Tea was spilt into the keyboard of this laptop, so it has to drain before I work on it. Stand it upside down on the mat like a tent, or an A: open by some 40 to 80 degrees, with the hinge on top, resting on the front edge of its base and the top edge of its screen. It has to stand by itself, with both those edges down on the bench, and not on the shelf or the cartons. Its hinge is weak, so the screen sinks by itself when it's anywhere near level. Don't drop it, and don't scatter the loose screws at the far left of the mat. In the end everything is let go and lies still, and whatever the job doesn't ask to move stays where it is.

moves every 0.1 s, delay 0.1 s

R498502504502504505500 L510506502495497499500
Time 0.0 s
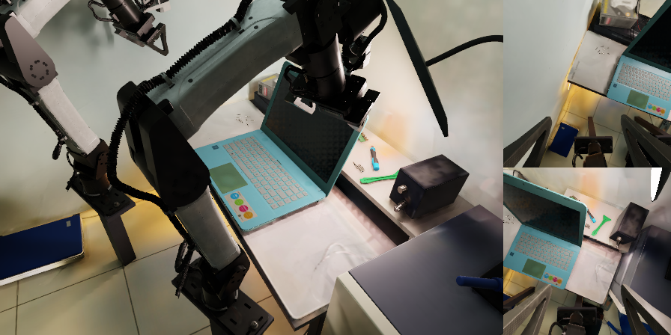C539 R538579382535586536575497433094 L437580473532588536575500434094

R497504509503509509500 L520513503491495498500
R495506514505514514500 L531520505485492497500
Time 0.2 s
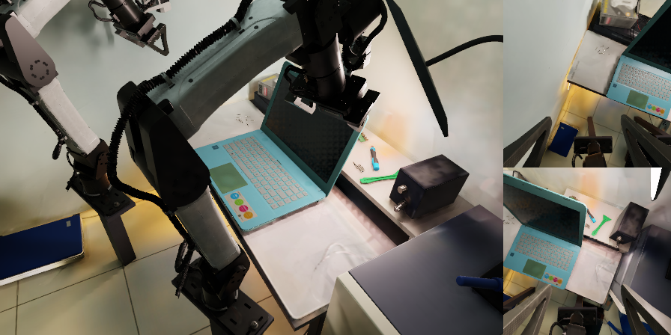C539 R539580382535587535573499431094 L439581473531589533576497435094

R492506518507516518500 L536521507483489496500
R490504519508519519500 L538518508483487494500
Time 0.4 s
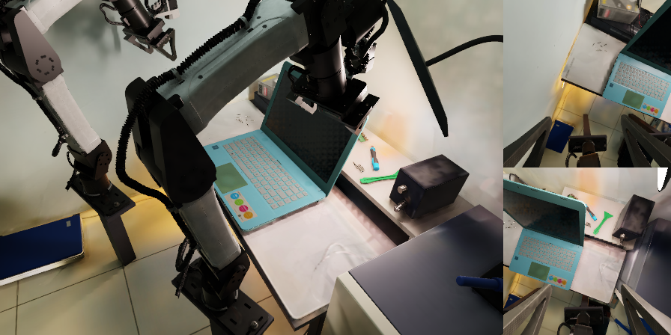C539 R539582385531589534567505426094 L444587474529592525578492438094

R488502519509520521500 L539513507483486492500
R487503520509520522500 L539510505483486491500
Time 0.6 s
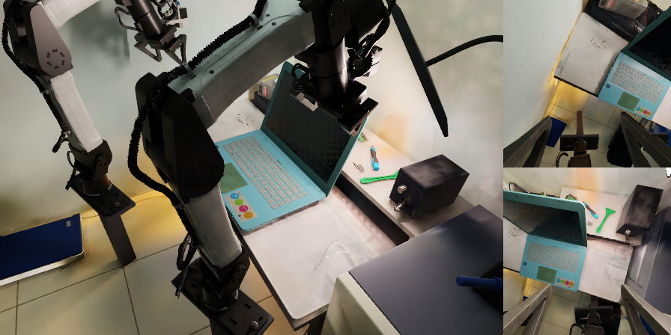C539 R539583388527590535559513421094 L449591476528594518582487444094

R488503520509520522500 L540510505483486490500
R488504520509520523500 L540511504482486491500
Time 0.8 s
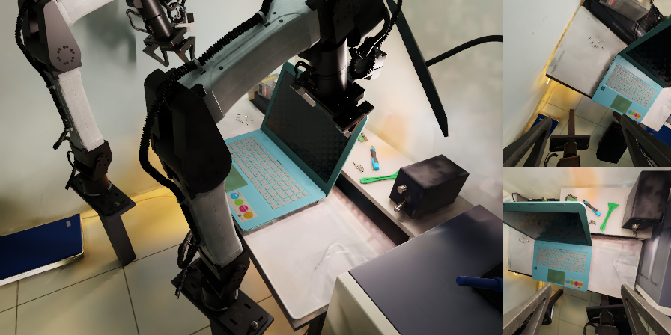C539 R538584391522591536549522416094 L454594477528595512585481451094

R488503521509519523500 L540511503481487491500
R489502522510519523500 L540510503481487490500
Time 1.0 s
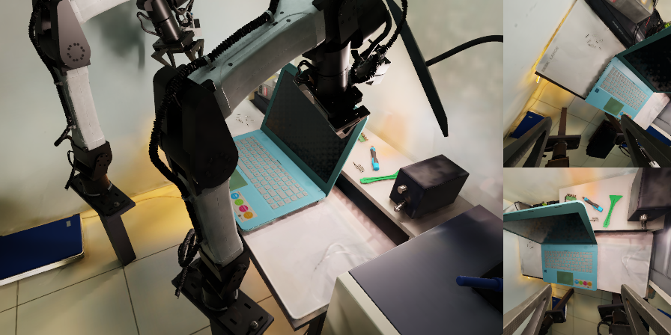C539 R538586394517591538538529412094 L459598479530595505588475459094

R490502522510519523500 L538511501480487491500
R491502523510519523500 L537510500479487491500
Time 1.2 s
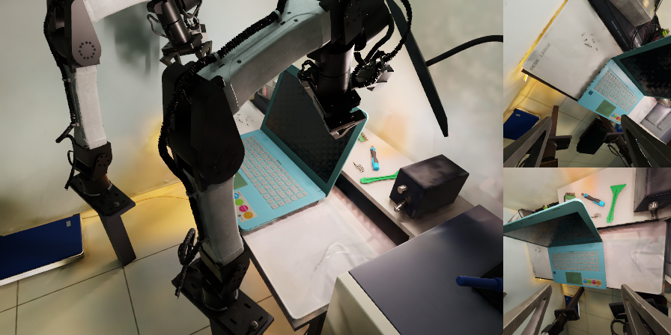C539 R537587397512591540526536410094 L464601480532595499589470467094

R494501525510519522500 L537510500479487491500
R497500527510519522500 L535510498479488491500
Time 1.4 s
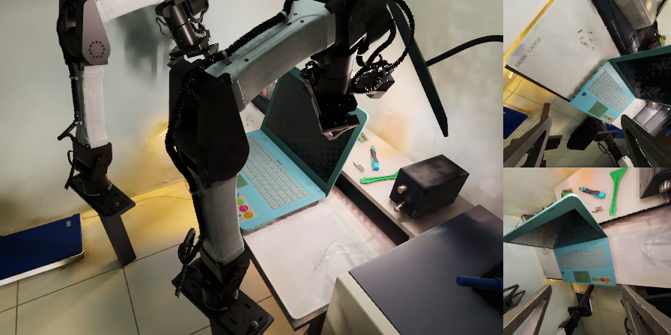C539 R537589399506591542513541410094 L468604481535594492590465476094

R500499529511519521500 L534510497478488491500
R503497530512519520500 L534508498478488491500
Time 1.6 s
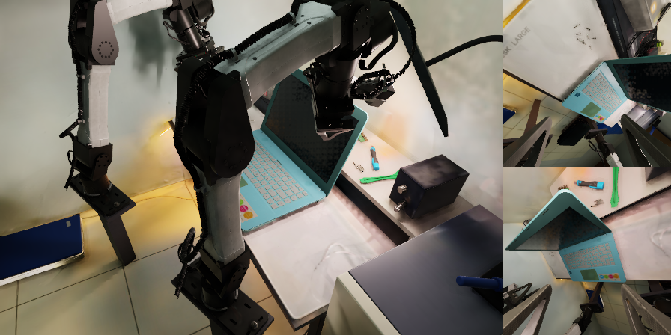C539 R537590402501590544500544410094 L472607481537592486591461485094

R505497530512520520500 L534508498478488491500
R507497530512520520500 L532508498478488492495
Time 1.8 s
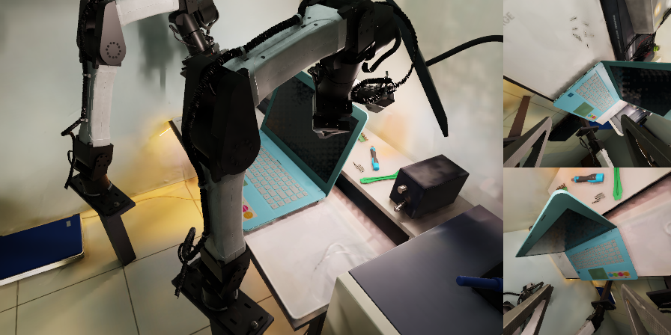C539 R538591405497588548487547413094 L476610482540589479590458494094

R509498530511520520500 L530508497478488492495
R511499529511520520500 L529507498477488492500
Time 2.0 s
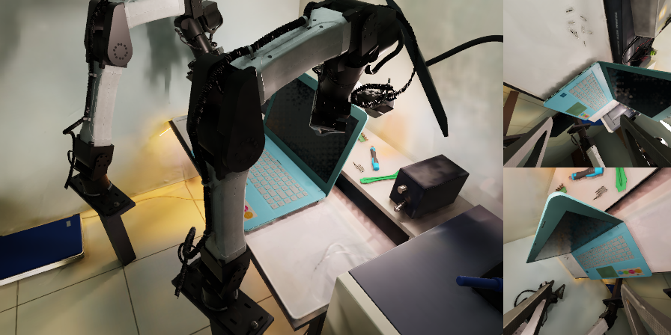C539 R539592409494586551474548416094 L479612483543586474590456504090

R513499529511519521500 L528506498477488492500
R515499528512519521500 L527505499477488491500
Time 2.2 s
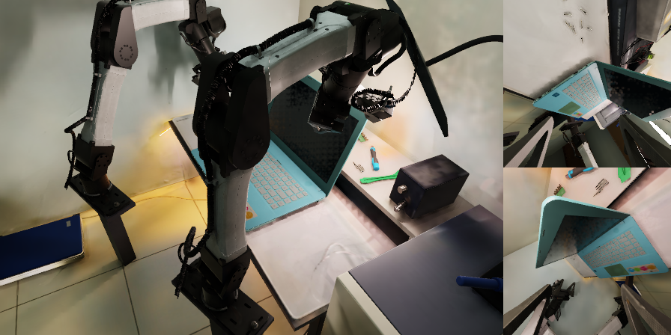C539 R540593413492583555462548421094 L483615483547582468588455513090

R518499527512520521500 L525505499477487491500
R521498526512520521500 L524504499477487491495
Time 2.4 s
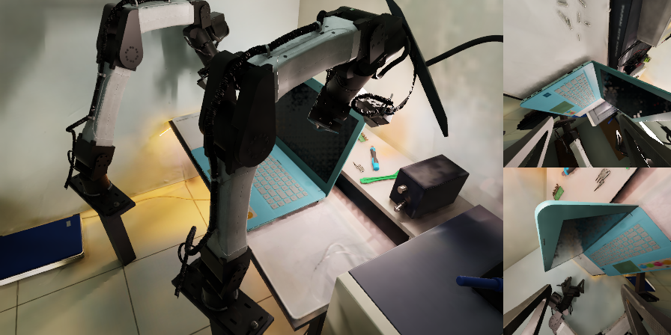C539 R543594417489580559450547427094 L486617483551578464586454522090

R521499525511520521500 L522505499476487492495
R516499519509514516500 L516504499480491494500
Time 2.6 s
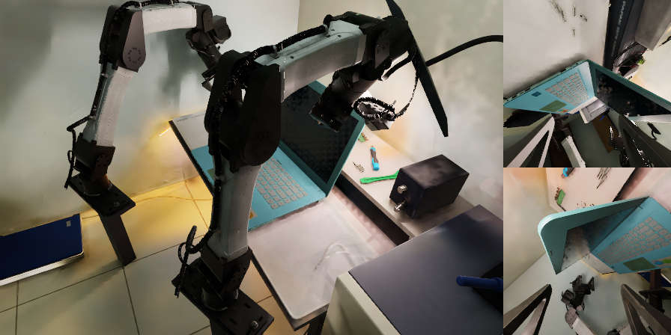C539 R546595420489576564439545435094 L489618483556573461583453531085

R515499517508512515500 L512505499481492495500
R514498514507511513500 L510504499483492496500
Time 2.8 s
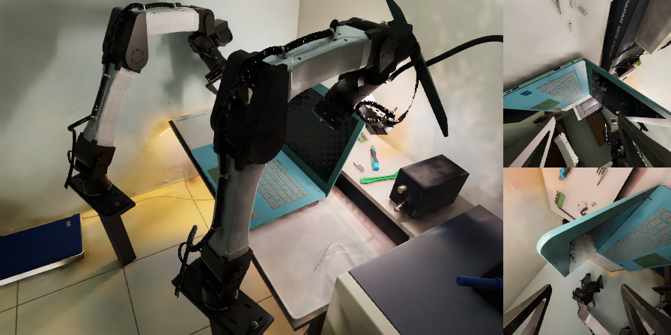C539 R548595422488574567432543440094 L491619483558570458581455537085

R514499514507510513500 L509502499484492495500
R514499512506509511500 L508503499485493496500
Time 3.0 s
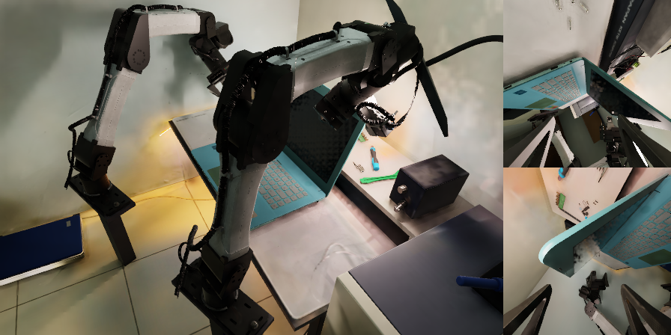C539 R550596424488572568427540445094 L492619484561567457579455541085

R510497510506507509500 L505505498486495497500
R509497508505506508500 L504504499487495497500
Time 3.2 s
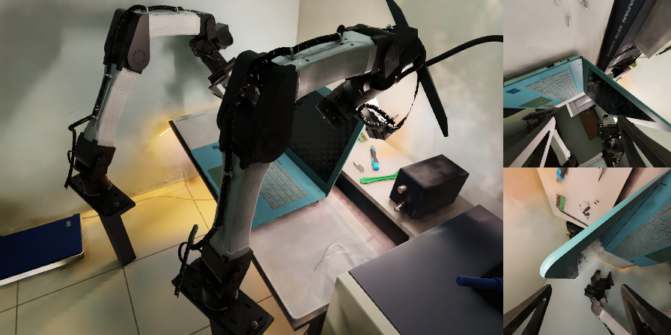C539 R551596425488570570423538449094 L493620484563565456577455545085

R509497508505505507500 L504505498487496497500
R510499508505505508500 L504506498487496498500
